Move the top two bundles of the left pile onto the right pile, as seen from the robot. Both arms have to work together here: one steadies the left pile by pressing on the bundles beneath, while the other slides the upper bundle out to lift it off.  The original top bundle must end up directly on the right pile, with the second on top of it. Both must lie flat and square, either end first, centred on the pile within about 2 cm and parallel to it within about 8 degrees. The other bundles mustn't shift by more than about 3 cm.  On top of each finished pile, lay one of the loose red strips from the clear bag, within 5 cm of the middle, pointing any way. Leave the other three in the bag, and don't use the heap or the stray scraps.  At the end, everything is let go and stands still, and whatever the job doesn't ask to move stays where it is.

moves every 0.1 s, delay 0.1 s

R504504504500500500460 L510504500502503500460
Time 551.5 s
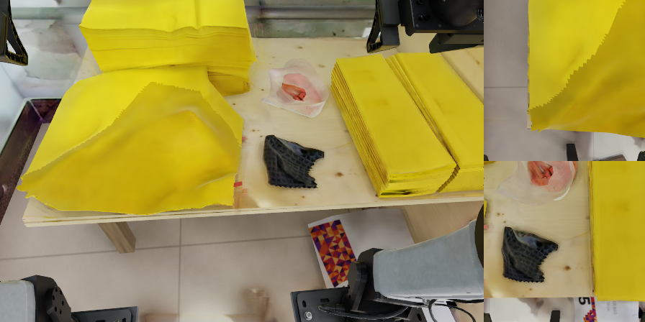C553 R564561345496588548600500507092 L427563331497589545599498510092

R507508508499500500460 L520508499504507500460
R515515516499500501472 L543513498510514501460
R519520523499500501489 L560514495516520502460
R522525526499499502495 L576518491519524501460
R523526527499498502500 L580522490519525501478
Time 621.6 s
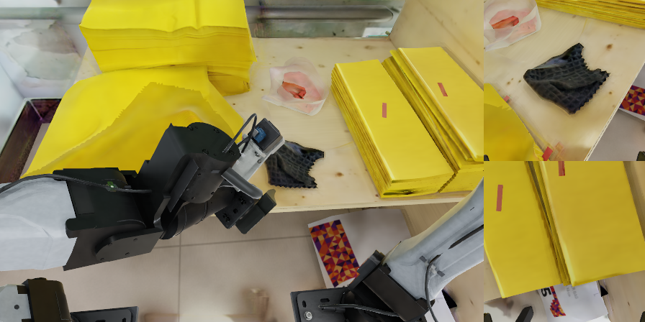C553 R618569342506591541598501483092 L514600318555551566566522428092

R504492506
R503498502
R502498501
R502498501
R502498501
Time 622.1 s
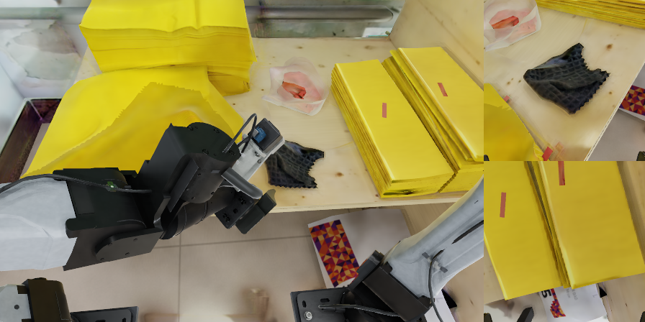C553 R619566344506591542598501482092 L514600318555551566566522428092

R502499501
hold
hold
hold
hold
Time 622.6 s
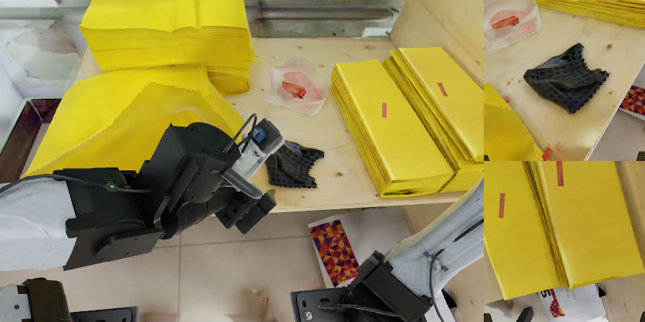C553 R619565344507591541598501482092 L514600318555551566566522428092

hold
hold
hold
hold
hold
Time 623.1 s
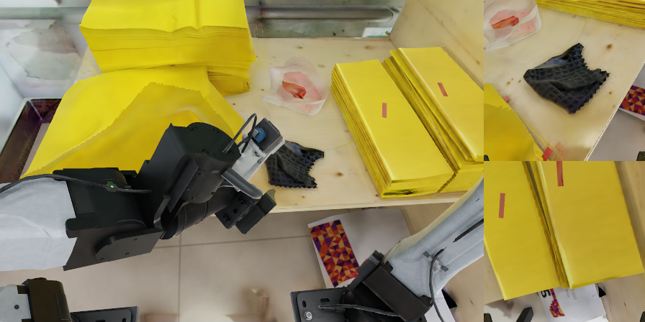C553 R619565344507591541598501482092 L514600318555551566566522428092

hold
hold
hold
hold
hold
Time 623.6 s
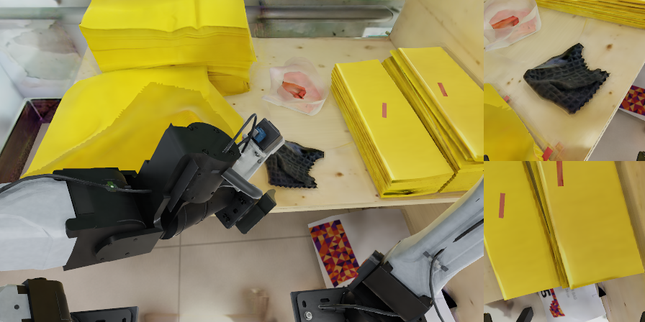C553 R619565344507591541598501482092 L514600318555551566566522428092

done
